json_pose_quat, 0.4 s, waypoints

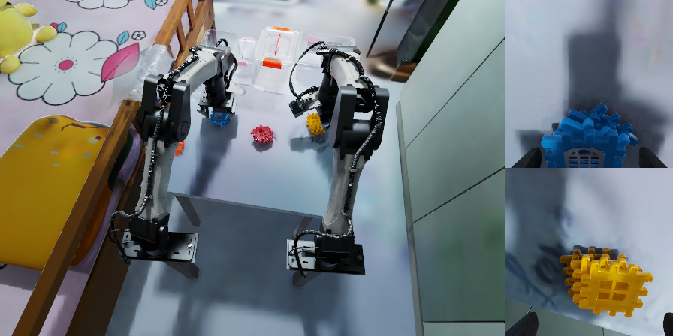R 437 -226 60, 0 0 -100, 96 29 0, 94. L 443 112 26, -2 0 -100, -4 -100 0, 75. Camera -167 -38 828, 46 3 -89, 6 -100 0
{"right": {"position": [0.437, -0.226, 0.060], "rotation": [0.001, 0.594, 0.804, -0.001], "gripper": 0.094}, "left": {"position": [0.443, 0.112, 0.026], "rotation": [0.000, -1.000, 0.020, 0.011], "gripper": 0.075}}

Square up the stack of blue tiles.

{"right": {"position": [0.437, -0.226, 0.059], "rotation": [0.000, 0.594, 0.804, -0.002]}, "left": {"position": [0.443, 0.112, 0.030], "rotation": [-0.003, -1.000, 0.020, 0.007], "gripper": 0.074}}
